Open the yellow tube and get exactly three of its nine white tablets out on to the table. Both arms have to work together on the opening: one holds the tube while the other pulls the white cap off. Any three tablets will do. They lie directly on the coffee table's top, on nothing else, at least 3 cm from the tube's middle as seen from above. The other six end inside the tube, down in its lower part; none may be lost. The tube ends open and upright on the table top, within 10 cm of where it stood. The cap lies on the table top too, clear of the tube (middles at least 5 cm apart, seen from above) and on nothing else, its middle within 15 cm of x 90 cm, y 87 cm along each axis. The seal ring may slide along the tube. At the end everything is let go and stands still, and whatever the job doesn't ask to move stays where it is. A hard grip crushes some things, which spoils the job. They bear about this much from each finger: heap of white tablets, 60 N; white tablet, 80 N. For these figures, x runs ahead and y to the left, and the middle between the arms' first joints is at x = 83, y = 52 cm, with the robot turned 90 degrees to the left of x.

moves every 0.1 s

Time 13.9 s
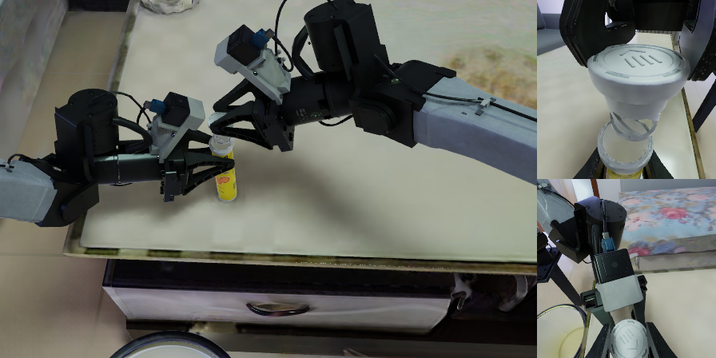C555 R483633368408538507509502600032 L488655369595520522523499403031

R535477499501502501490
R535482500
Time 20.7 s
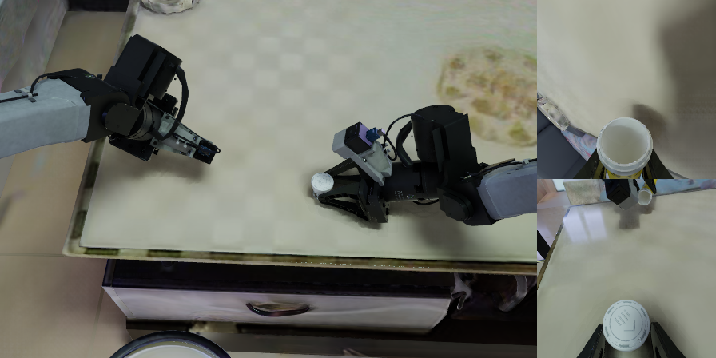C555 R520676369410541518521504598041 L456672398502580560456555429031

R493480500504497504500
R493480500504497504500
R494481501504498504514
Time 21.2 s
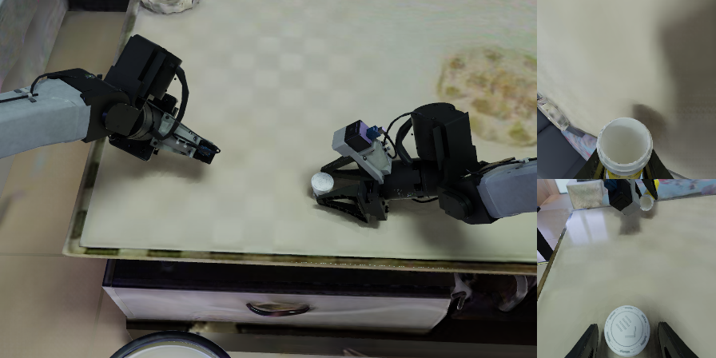C555 R519674370409539517520503598054 L456672398502580560456555429031

R497487502503499502500
R499493500
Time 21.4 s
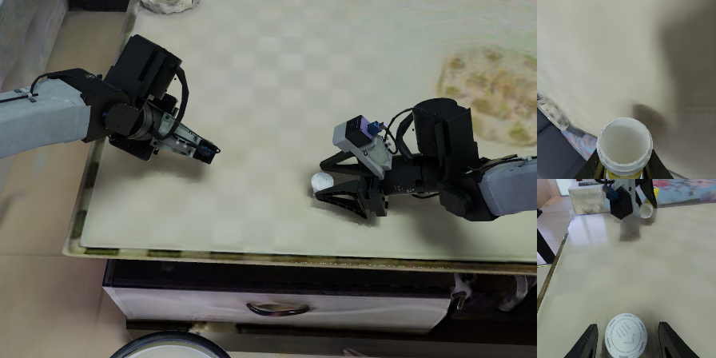C555 R519672370409537517519502598054 L456672398502580560456555429031

R499498500
R505493499500500500505 L508499496500502499490
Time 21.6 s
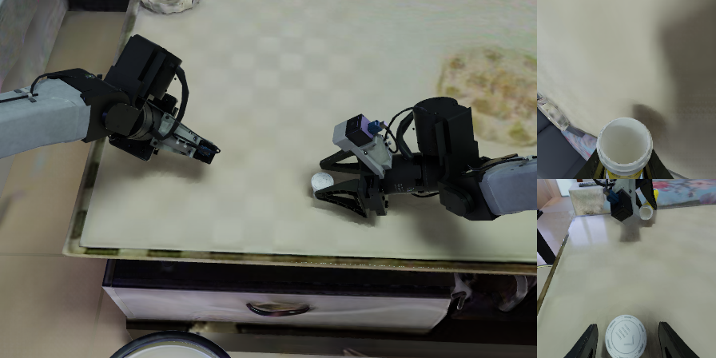C555 R519671370409537517519502598056 L456672398502580560456555429031

R510487498500500500505 L515499492500504499490
R520478496 L532499481500508500490
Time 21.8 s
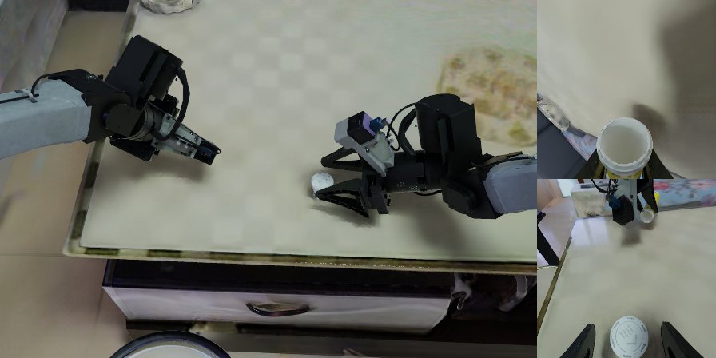C555 R520668369408537516518502598059 L457672397503580560455555429031

R529474495 L549499470500513499490
R537476493 L514499491500504499490
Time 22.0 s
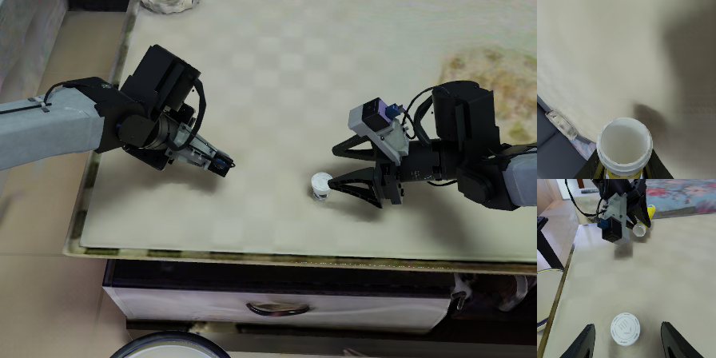C555 R524661370408536518519501598059 L465672392507580559450555433031

R540482489 L470499519500492500490
R533493487 L459499526500489500490
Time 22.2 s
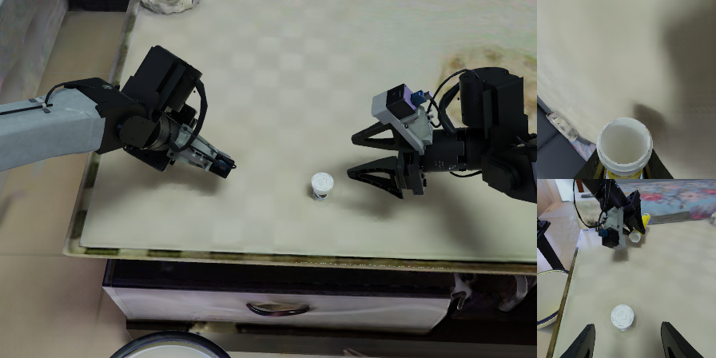C555 R529656369408535518520501598059 L464672393507580559451555432031

R526501488 L471499518500492500490
R515509490497499498500 L493499504
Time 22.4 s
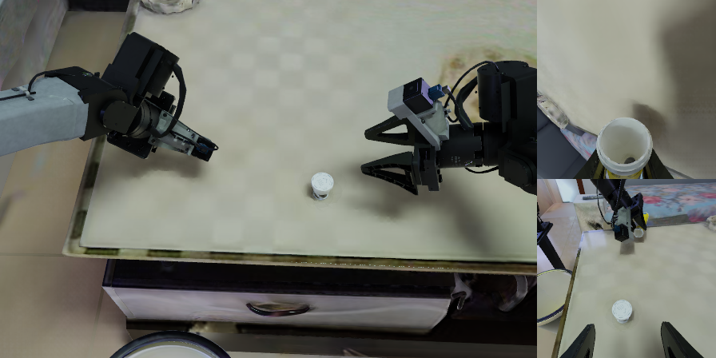C555 R533652369408534519519499598059 L455672398502580560457555428031

R509515491497499498500 L504500498
R506517492496499498500 L504500498
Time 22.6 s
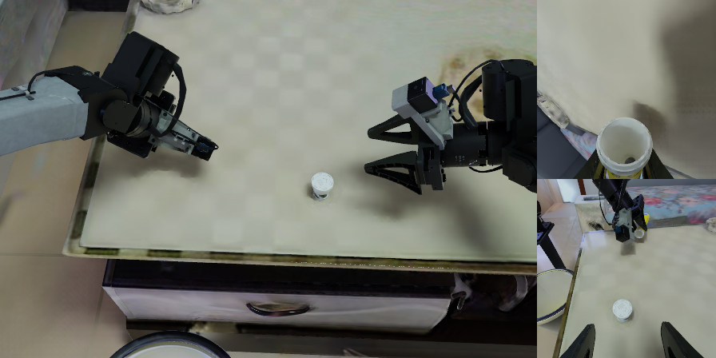C555 R534651368408534518519499598059 L455672399502580560457555429031

R506519493496500497500 L504501498
R506518494496500497500 L504501498
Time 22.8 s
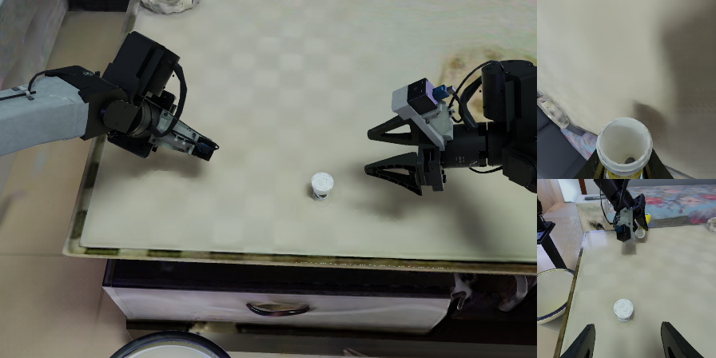C555 R534652368408534518518499598059 L455672398502580560457555429031

R506518494496500498500 L503501498
R505514496497501498500 L501502499
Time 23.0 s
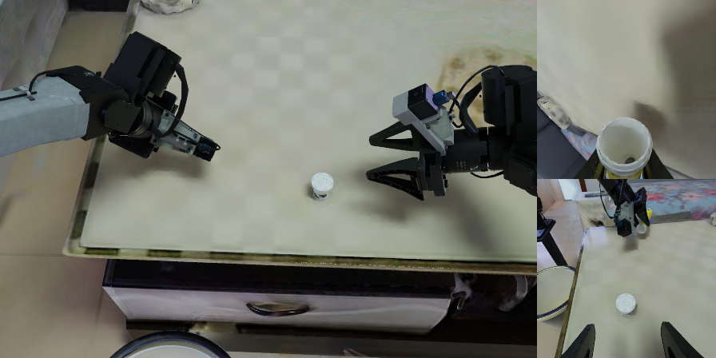C555 R535654367408536517518501598059 L456671398502580560456555429031

R503509498 L500502499
R501505500 L500502500
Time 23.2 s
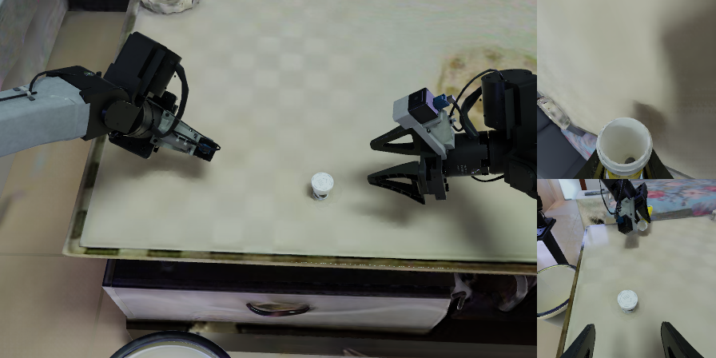C555 R535655366408536517519501598059 L456671398502580560456555429031

R500503500
R500503500
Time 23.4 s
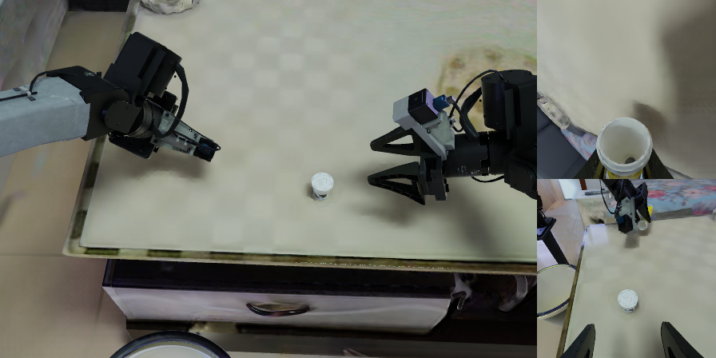C555 R535656366408536517518501598059 L456672398502580560456555429031

R500502501
hold
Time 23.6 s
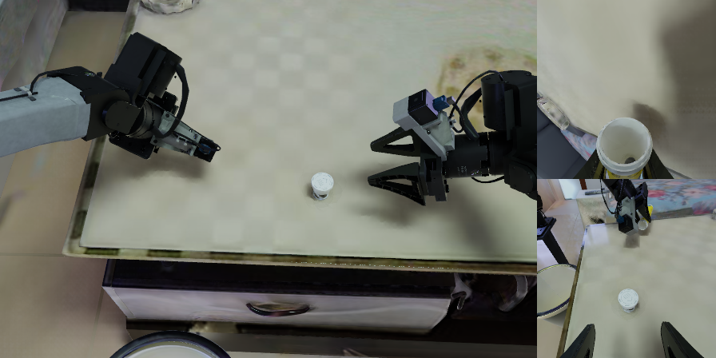C555 R535656366408537517519502598059 L456672398502580560456555429031

hold
hold
L507500496500502500490
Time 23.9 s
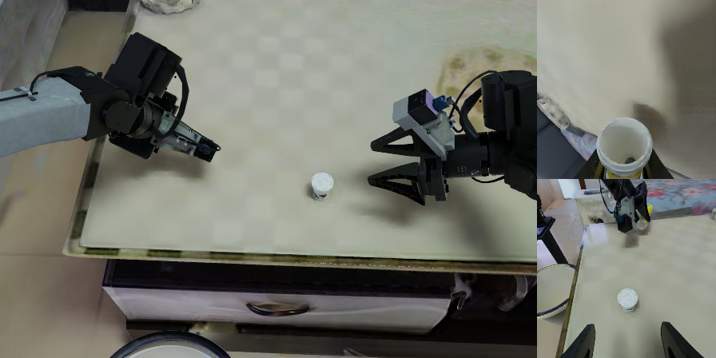C555 R535656366409537517519501598059 L456672398502580560456555429031

L514500491500504500490
L533500479500509500490
